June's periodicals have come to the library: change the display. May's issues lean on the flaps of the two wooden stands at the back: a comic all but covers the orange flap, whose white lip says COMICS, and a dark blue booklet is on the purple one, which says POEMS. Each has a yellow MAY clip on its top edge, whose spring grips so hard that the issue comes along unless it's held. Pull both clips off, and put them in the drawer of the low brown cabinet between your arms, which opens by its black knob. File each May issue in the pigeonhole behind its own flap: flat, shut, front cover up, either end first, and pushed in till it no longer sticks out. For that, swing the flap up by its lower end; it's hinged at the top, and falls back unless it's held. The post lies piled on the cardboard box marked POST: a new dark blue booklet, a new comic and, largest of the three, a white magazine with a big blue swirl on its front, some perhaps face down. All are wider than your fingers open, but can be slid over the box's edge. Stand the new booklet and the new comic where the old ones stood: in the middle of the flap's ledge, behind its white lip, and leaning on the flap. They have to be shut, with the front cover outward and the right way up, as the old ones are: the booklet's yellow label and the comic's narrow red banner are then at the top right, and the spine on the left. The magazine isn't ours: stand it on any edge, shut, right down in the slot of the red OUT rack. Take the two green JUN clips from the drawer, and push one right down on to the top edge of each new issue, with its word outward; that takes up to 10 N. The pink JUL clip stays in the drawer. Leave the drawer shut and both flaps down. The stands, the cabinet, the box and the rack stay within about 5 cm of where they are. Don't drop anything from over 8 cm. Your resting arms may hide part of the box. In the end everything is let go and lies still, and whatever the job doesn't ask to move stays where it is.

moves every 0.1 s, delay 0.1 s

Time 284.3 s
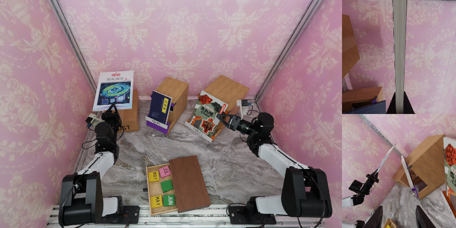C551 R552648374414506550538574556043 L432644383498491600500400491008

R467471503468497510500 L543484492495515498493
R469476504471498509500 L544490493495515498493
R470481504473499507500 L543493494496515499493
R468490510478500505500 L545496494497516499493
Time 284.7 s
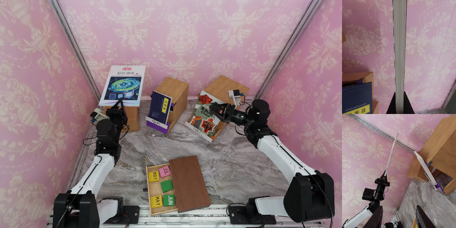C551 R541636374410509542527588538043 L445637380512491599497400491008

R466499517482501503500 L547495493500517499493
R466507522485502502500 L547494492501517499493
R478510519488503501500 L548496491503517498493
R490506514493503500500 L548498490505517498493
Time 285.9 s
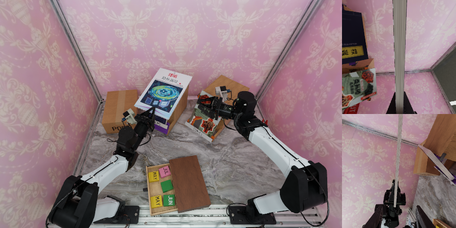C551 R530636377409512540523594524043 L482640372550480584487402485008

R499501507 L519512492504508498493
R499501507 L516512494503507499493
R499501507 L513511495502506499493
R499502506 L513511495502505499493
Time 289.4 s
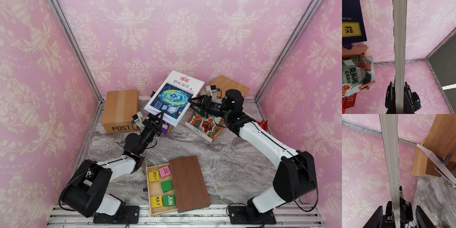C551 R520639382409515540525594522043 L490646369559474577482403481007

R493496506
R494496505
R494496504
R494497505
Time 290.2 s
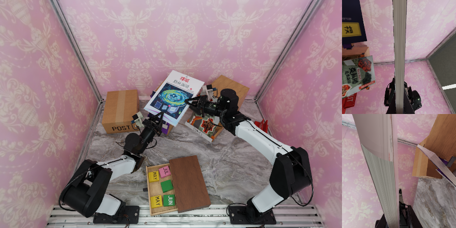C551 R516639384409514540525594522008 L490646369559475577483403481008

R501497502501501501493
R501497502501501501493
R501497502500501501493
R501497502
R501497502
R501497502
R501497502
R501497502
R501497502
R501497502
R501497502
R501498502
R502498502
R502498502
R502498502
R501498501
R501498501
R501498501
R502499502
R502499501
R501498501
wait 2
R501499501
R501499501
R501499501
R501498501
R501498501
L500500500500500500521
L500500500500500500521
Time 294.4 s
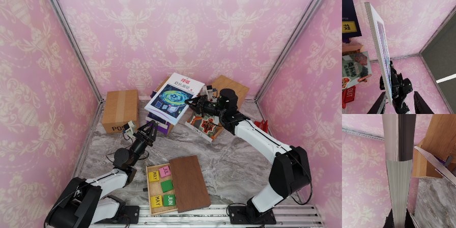C551 R516641385411516542524596516008 L482644352560466572482406470040

R510484492509500498493 L514546478494509523505
R522475489511503495493 L516550484492509524505
R532466485514506493493 L517554489490508524500
R529463484515505495493 L513551495488506519500
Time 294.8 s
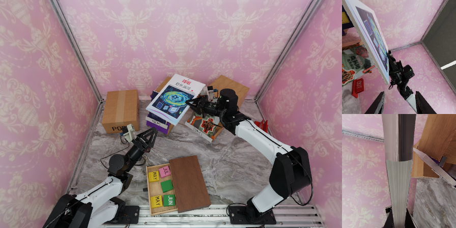C551 R520641385413520545529595513008 L484647344570471566496407463044

R531457482518505495493 L513550495488506518500
R531461481517505494493 L513550494489507519500
R536464480516507492493 L515551490490508521500
R529470483514505493493 L512546492489506517500
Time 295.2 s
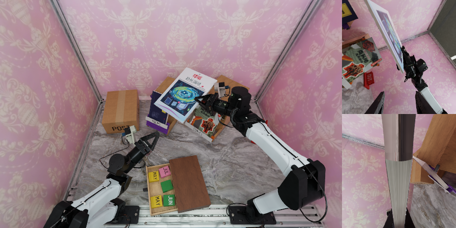C551 R531632382419520555535592519008 L487650341576479562507409460044

R530470483515506492493 L513548491489507518500
R532471482515507491493 L513550491489507519500
R536469481516508490493 L514550489490508521500
R541466479518510489493 L515550486492509522505
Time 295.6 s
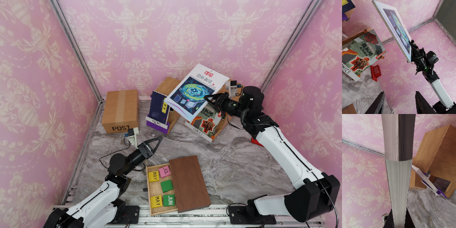C551 R541627380426522564544588520008 L490655337581487557516411457044

R542465478519510488493 L515549485493509523505
R535470480517508489493 L514546487492509521500
R536475482517509488493 L513545486493509522500
R537478483516511486493 L513544484494510524500
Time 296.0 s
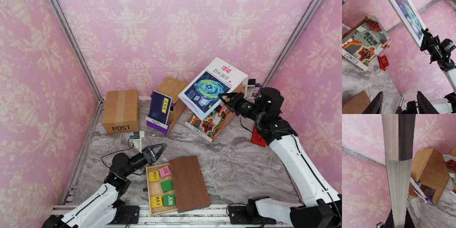C551 R554619375438521575554581522008 L494661333586499550527417451048

R531482485515509487493 L511541485494509521500
R534484484514510486493 L510542483494510522500
R537487485514511484493 L510545481494510524500
R529491488512509487493 L508541484493509521500
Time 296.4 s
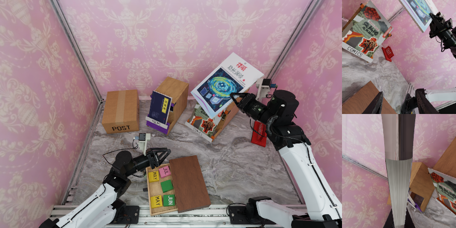C551 R566615372451520585565573521008 L497665329590511543536425444048

R532493489512510485493 L507541481495510522500
R534495490512511483493 L505544479495510525500
R526494491511508486493 L504540481494508521500
R530495493511510484493 L502540480494509522505
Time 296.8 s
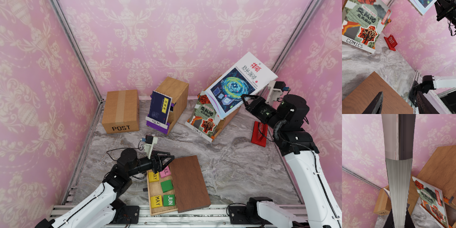C551 R578616370466521592576564513007 L501669324591523535541435436048

R533495494511511483493 L500543480495509524505
R526495494510508485493 L499539483494507521500
R530496496510510484493 L498540481495507522500
R532496497510511482493 L496543480495508524500
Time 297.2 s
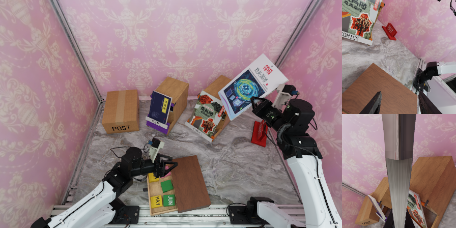C551 R587619370480523595584555505007 L502673319590534529544445429053

R527495497510509484493 L496539482494507522500
R530496499509510483493 L494538482495507523500
R531496500509510482493 L493540480495507524500
R529494500510508483493 L492538480495507523500
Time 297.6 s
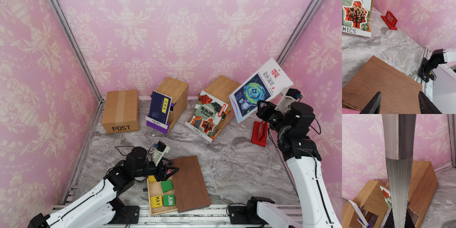C551 R597624370494527596589544493007 L504677315586545523544455422053

R531497501509509482493 L490538480495507524500
R532499502508509481493 L489538481496507524500
R530499503508508481493 L489537480496507524500
R532502504507508481493 L487537480496507524500
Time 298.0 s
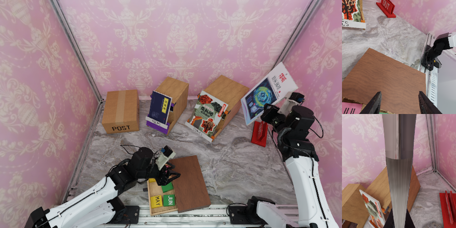C551 R608630370510528595593533481007 L505680311581556518542466416053

R533505506505508481493 L485536480496507525500
R533507508504508481493 L484535480496507525500
R533510508504508481493 L483534480496507525500
R533510508504508481493 L482535480497507525500
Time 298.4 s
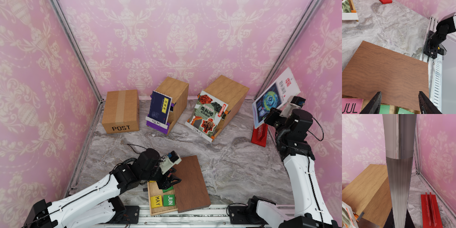C551 R619639372523531592593520470007 L505684308574566514539476411053

R533510507504508480493 L481534479497507525500
R523498506506505484493 L480531483496504522500
R521498506507504484493 L479530483496505523500
R522500506507503484493 L478531482497506525500
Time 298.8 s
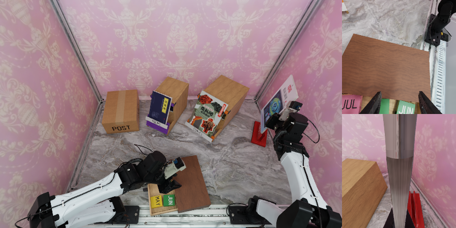C551 R627648373534533588592508461007 L505687304566574511534484407053

R521501505507503485493 L479530481497507524500
R515508504506502487493 L476531479499508527500
R508506503508500489493 L474531479499508528500
R503498503509499490493 L475529482499506526500
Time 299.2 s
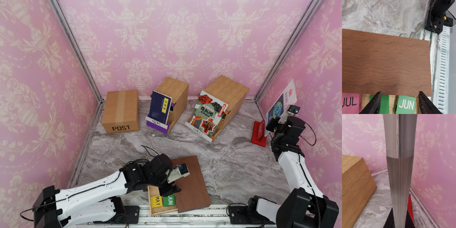C551 R632657374540532586590501457007 L506690300556582508525493403053

R502494503509498491493 L473528485499505525500
R501491503510498492493 L471527486499505524500
R500492503510498492493 L472525486498505524500
R500494502509498493493 L472523487498504523500
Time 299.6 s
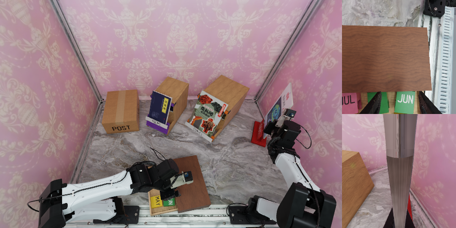C551 R633662374541530586590500457007 L505693297547588508518500402053

R500491502508498493493 L472521489497502520500
R500485502508498493493 L472521488498502520500
R499482502508498494493 L471522487498503521500
R499482501508498494493 L472522486499504523500
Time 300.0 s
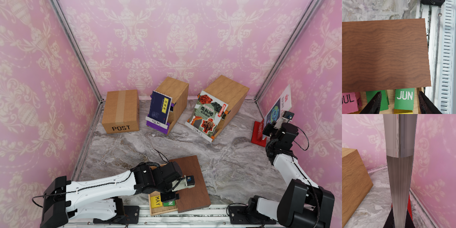C551 R633664374541530586590500457007 L505694295541591508512503401053

R499484501507497494493 L471522487499504524500
R499484501507497494493 L471520489499503522500
R498485501506497494493 L470518492498501519500
R498486501506497495493 L470516494497499517500
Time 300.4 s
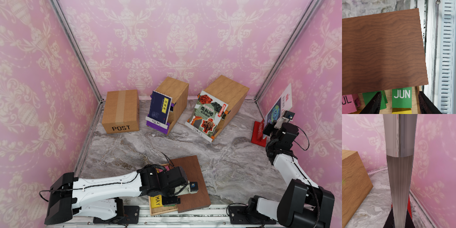C551 R633663374542529586590500456007 L505696293534594508506506400053

R498486501506497495493 L471515495497498516500
R498486501506497495493 L472514494497498515500
R498486501506497495493 L472514494496498515500
R498486501506497495493 L473514494496498515500
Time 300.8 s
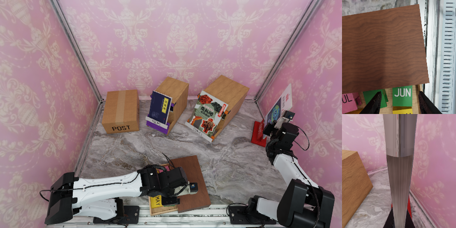C551 R633663374542528586590500456007 L504696293534594509506507400053

R498486501506497495493 L473514494496498515500
R497487501505498496493 L473514494496498515500
R498488501504498497493 L473514494496498515500
R498490500503499498493 L473515494496498515500
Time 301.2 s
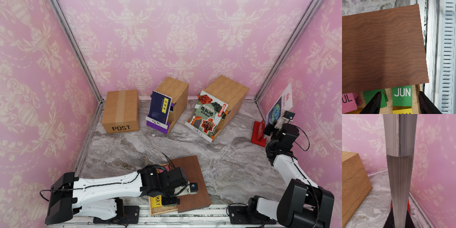C551 R633662374542525587590498457007 L504696293533594508506507400053

R498491500503499498493 L473515494496498514500
R498491500503499498493 L473515494496498514500
R498491500503499498493 L473514494496498514500
R498491500503499498493 L473514494496498514500
R498491500503499499493 L473514494496498514500
R498492500503499499493 L473514494496498514500
R498492500503499499493 L473514494496498514500
R498492500503499499493 L474514495496498514500
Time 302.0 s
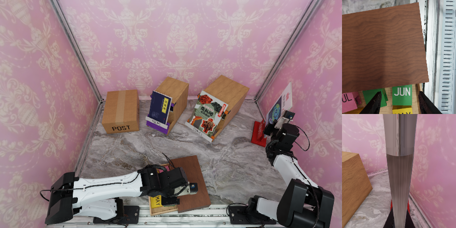C551 R633662374542525587590498457007 L503696293531595508505507400053

R498492500503499499493 L477512495497498512500
R498492500503499499493 L481509496498498510500
R498492500503499499493 L483507497498498508500
R498493500 L485506497498498507500
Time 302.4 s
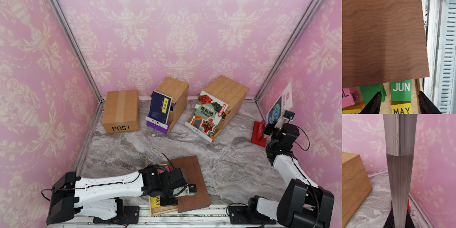C551 R633661375541524588591498458007 L501698292527596507505506400053

R499494499 L485506497498498507500
R499496499 L485506497498498507500
R499497499 L485506497498498507500
R499497499 L485506497498498507500
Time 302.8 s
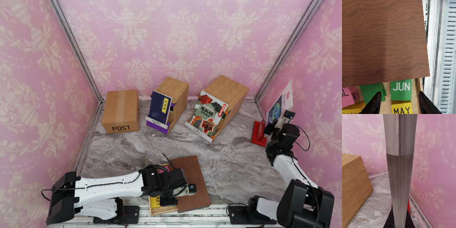C551 R633660375541523588591498458007 L501698292527596507505506400053

R499497499 L486506497498498507500
R500497499 L487505497498498506500
R499497499 L491504498498499504500
R499498499 L493504498499499503500
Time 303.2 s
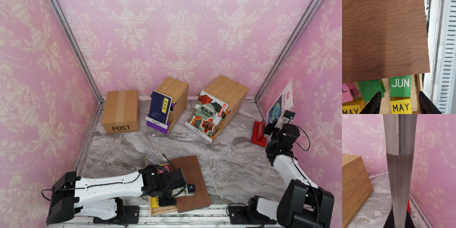C551 R633660375541523588591498458007 L499699292524597507506505400053

R500498499 L494503498499499503500
R500498499 L494503498499499503500
R500497500 L494503499499499503500
R500497500 L495503499
R500497499 L495503499
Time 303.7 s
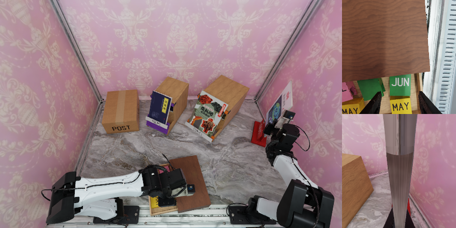C551 R633661375541523588591498458007 L499699292523597507506505400053

R500502500 L495503499
R500506501500500499493 L495503499
R501513502 L495503499
R501518503 L496502499
R501525503 L496502499
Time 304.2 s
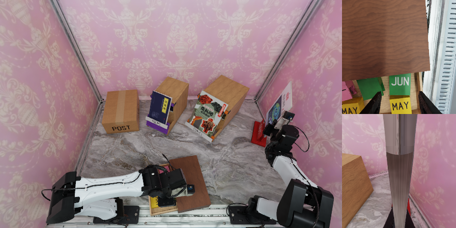C551 R633662374541522589591498458007 L498699292522597506506505400053

R501528502 L498501499
R501531502
R501530503
R500525503
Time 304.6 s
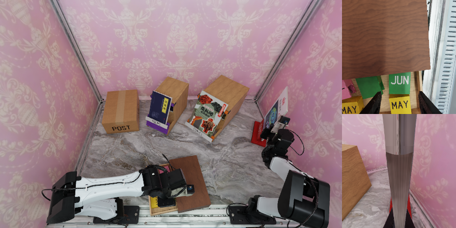C551 R633673374541524588591497458007 L497699291521598506507505400053

R500519503
R500512503503500498493
R500510503503500498493
R500511502
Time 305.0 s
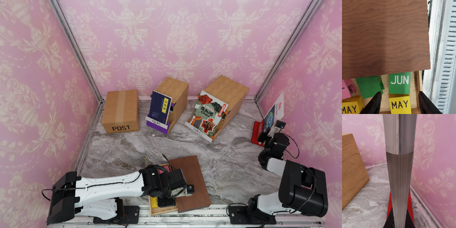C551 R633680374541524588591497458007 L497699291521598506507505400053

R500510502
R499510502
R499510502
R499512501
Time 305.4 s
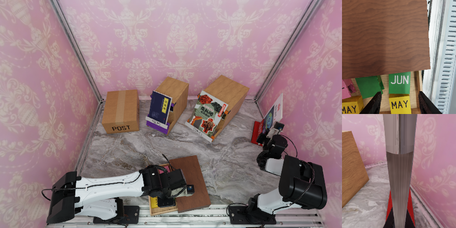C551 R633682375541522588591497458007 L497699291521598506507505400053

R499514501
R499514500
R498514500
R498514499496500502493
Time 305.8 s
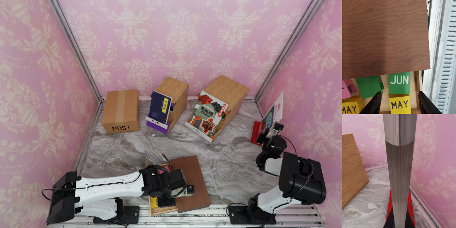C551 R633682375541519589591497458007 L497699291521598506507505400053

R498514499496500502493
R499514499496500502493
R499514499496500502493
R498514499496500502493
R498515499496500502493
R498514499496500502493
R498514499496500502493
R498514499496500502493
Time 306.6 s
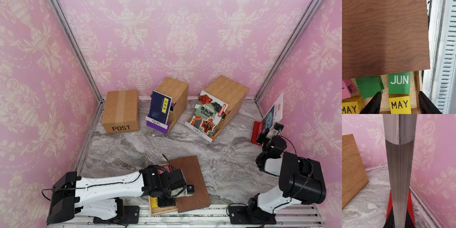C551 R633682375541518589591497458007 L497699291521598506507505400053

R498514499496500502493
R499515499496500502493
R499514499496500502493
R498514500496500502493
R498515500496500502493
R498515499495500502493
R499515499495500502493
R499515499495500502493
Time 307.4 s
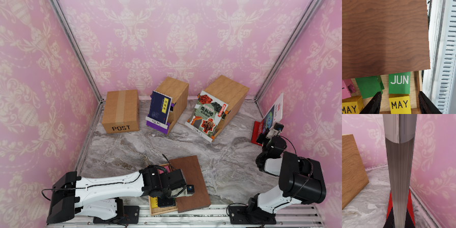C551 R633682375541518589591497458007 L497699291521598506507505400053

R498515499495500502493
R498514499495500502493
R498515499495500502493
R499515499495500502493
R499514499495500502493
R498514499495500502493
R498515499495500502493
R498511499495500502514 L499509500499501499500
R499507499495500502500 L499517500
R499507499495500502524 L501526501
R498512499494500503513 L506528501
R493513488492500503507 L510525502500501497500
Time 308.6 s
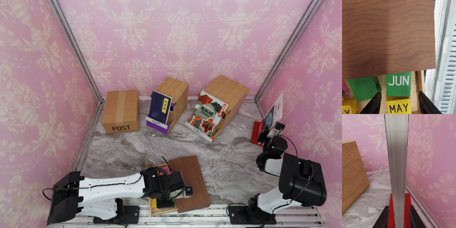C551 R633677375542514590591497458032 L495706291518598505507504400053

R488509476491500504500 L512522503500501496500
R488513476490500504500 L511513503500501495500
R487520471487500505500 L510508503500501495500
R486530469483501507500 L509506502500501495500
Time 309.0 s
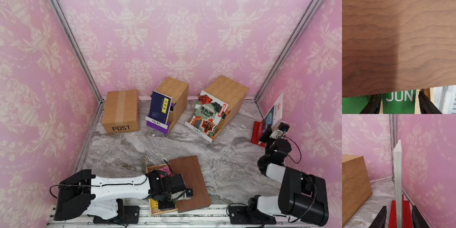C551 R630666369542504591591498458032 L497712291519598505507504400053

R488538473481501508500 L507505501500502496500
R493540484482501507500 L506507500
R497550495480501508500 L505507500
R499554497479501508500 L505506500
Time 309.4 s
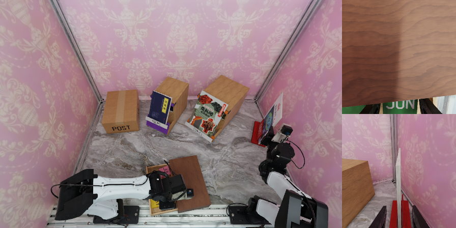C551 R628663363542505591591498458032 L498714292520598506507505400053

R498549497482501507500 L503504500
R498545497483501507500 L503504500
R498543497484501506500 L502505500
R498543497484501506500 L502505500
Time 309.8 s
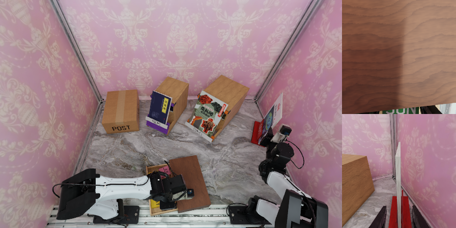C551 R628665363542508590591498458032 L499715292521598506507505400053

R499542497485501506500 L502504500
R499542497485501506500 L503502500499501499460
R499542497485501506500 L503502499499501499460
R498541497485501506500 L502501499499501499460
